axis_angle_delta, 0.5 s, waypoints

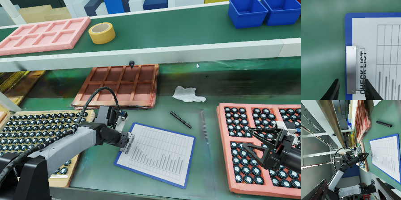R 258 -190 219, 55 83 -10, -11 -5 -99, 77. L 320 271 48, 36 -8 -93, -22 -98 0, 41. Camera -1 5 708, 63 19 -75, 12 -98 -15

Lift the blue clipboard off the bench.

right position: -0.2 0.1 2.5; rotation: -0.11 -0.99 0.10 7.2; gripper: 7.8
left position: 0.0 0.0 0.1; rotation: 0.30 0.38 -0.88 0.3; gripper: 4.1
